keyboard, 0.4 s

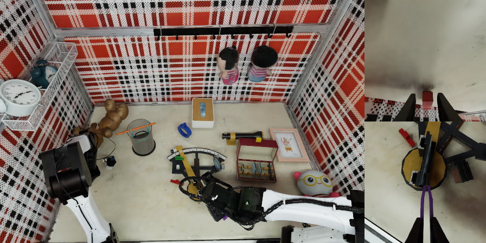R 105 794 275, -25 88 40, 83 -1 55, 15. L -424 875 402, -29 93 -21, 57 -1 -82, 26. Camera 898, -1 77 64, 100 1 0

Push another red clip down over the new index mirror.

R> x15 L> r10 w1 x26
